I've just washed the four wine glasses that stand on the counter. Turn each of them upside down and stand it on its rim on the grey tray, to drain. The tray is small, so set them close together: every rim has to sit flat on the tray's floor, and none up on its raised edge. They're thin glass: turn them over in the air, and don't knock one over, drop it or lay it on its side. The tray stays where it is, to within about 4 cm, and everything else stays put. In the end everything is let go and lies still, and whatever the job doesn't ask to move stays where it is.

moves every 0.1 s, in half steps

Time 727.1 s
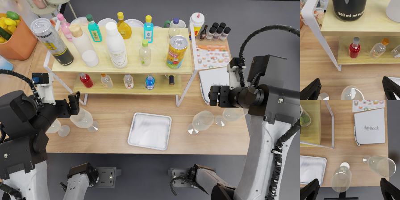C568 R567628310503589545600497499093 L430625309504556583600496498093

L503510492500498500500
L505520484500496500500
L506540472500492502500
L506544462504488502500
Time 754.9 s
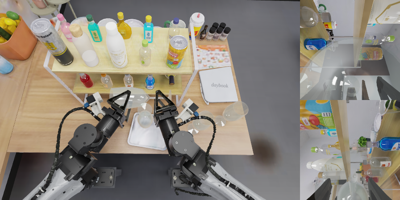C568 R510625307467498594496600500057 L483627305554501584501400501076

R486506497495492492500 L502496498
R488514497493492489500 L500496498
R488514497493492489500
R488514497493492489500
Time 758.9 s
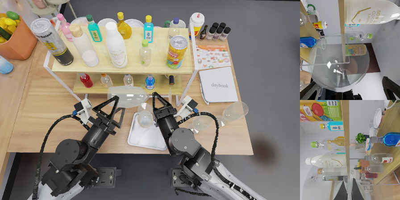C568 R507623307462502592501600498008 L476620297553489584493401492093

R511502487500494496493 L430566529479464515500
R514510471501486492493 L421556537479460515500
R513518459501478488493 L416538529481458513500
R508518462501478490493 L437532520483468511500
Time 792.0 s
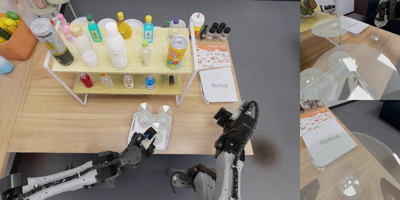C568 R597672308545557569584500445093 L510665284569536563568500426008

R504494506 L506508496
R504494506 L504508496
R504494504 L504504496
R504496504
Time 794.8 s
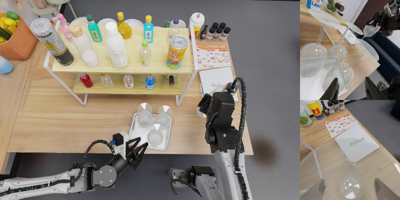C568 R570651316535561571587507451075 L495660274571518568565445447041

R467386484525510512500 L469526510478482493500
R474382474525510516500 L471522512478480493500
R483370457526508526500 L471498518479478487500
R490366441528504536500 L470474524477476480500
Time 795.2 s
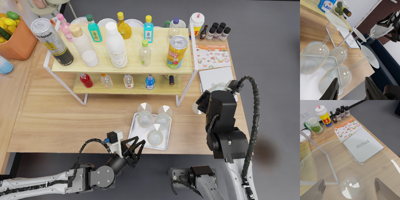C568 R564637312531558575585519451075 L492658275568515572560433457041

R488378437529500544500 L470448530480474473500
R478394440531494548500 L470436534480474469500
R457422459529486550500 L470444536482474473500
R444438474529482550500 L470450534482476475500
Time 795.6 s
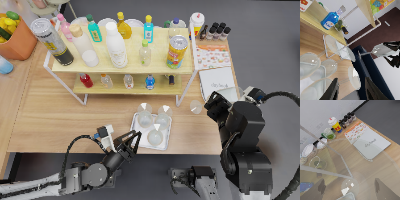C568 R563624303518554582578543455075 L489645280562506578547417469041

R432444492531480552500 L474460530481478477515
R428442499535480552500 L476472528481480479515
R423444507535480552500 L480486527481482481519
R417446515537480555500 L480490525481482481511
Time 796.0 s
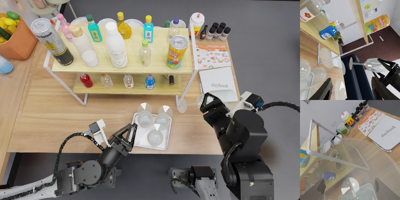C568 R554622301499549587568564465075 L486637284555501584533408479063

R415448518534480556500 L482490523481484479514
R414446522534482556500 L483488521481484479509
R414446522532482558500 L483492521483486481513
R412442522534482558500 L485494519485486483509
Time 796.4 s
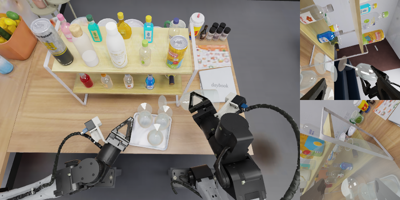C568 R541624303479541589553581475075 L483633287549498587520403487079

R412438520534482560500 L485498519485486485511
R411436518532482562500 L487498517485488487507
R409434516532482562500 L487498517487488489509
R409434512532484564500 L487500515487488489505
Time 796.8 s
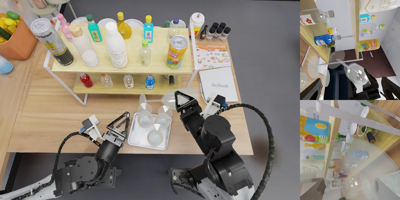C568 R526627305461531587534592482075 L482630289545496589508401492091

R419438511530486558500 L489502513488490493500
R431442510529490554500 L489504513488490495500
R449440509529494548500 L489504513490490497500
R457440507529496544500 L489506511490490497500
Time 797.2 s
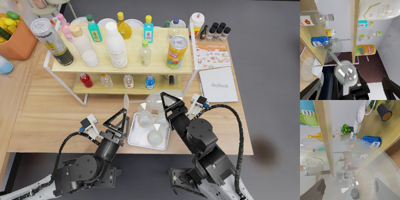C568 R515631306450522583518597485075 L481628290541495591500400495092

R468440504528498538500 L495508516490492501500
R476438502528500536500 L497508522492492503500
R484436501526500530500 L504510532492494505500
R490440501524502526500 L511514539494498506500
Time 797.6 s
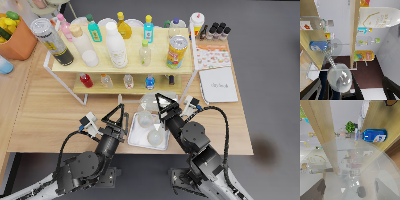C568 R510633306447515583509599488075 L480627294535495593497400496092

R496440502523502522500 L521514543493502508500
R498440500521502519500 L525512540493506508500
R500440500519502515500 L526506530496508506500
R500440500519500515500 L523504524496508504500
